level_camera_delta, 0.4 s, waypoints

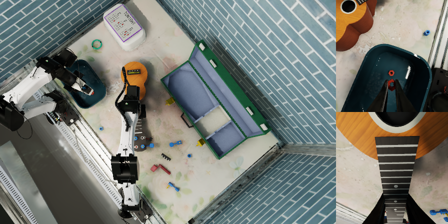R -152 1215 144, -1 100 0, 100 1 9, 36. L -398 1176 260, 42 87 -26, -53 0 -85, 16. Camera 1269, 0 99 13, 100 0 0

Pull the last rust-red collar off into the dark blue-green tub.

R500500500500500500464 L500500500501501501515
